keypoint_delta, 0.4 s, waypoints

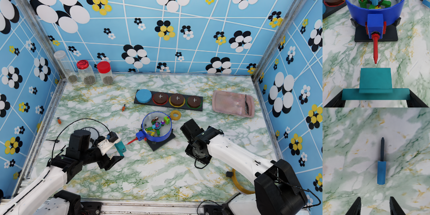R 164 827 314, 8 98 19, 85 3 -52, 38. L -184 797 322, 63 64 44, 57 1 -82, 79. Camera 884, 1 83 56, 100 -1 0

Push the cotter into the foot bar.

R503504499517500502508497504 L500500500477500533524500466
